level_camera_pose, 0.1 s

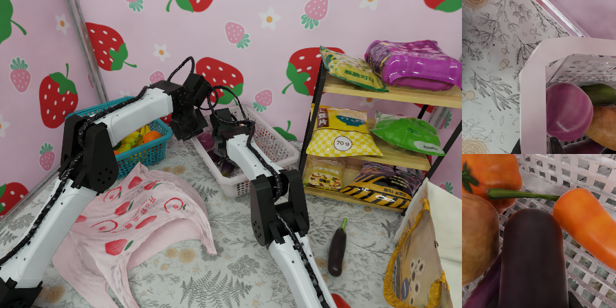R 13 591 717, 14 73 67, 84 27 -47, 45. L -128 520 739, -2 83 55, 87 -26 41, 18. Camera 615, 0 63 78, 100 0 0
R503648429514573567584527453045 L468630435498583555587474541018

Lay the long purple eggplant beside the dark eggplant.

R504640429513570570584530454034 L468630435498583555587474541013
